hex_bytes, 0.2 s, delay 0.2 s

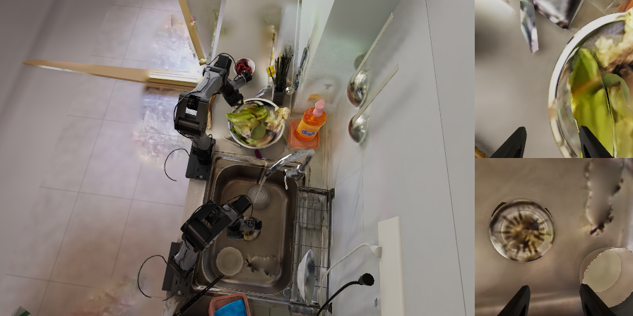R 9 1310 135, 24 94 -23, -4 -23 -97, 53. L 3 1110 696, 47 88 10, 46 -15 -88, 56. Camera 1428, 0 94 35, 100 0 0

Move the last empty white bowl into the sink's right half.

8EE6E47DD88F82A7683B7800800800800800800619
